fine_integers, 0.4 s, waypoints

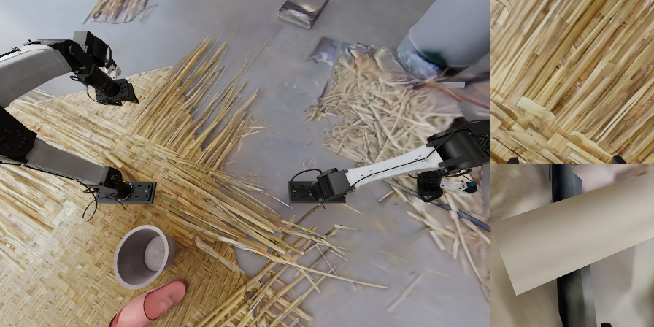R -7 -864 23, -51 -42 -75, -82 51 27, 32. L 328 363 222, 24 6 -97, 20 -98 -1, 59. Camera -128 -91 746, 36 0 -93, 0 -100 0
-733,-86422,2350,12820,-20609,1237,3212,32751,36287,22154,-30697,-3127,-3782,5937

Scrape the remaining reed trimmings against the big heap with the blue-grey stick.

1975,-84773,750,13959,-20647,1342,0,32729,36264,22180,-30713,-3131,-3794,5974
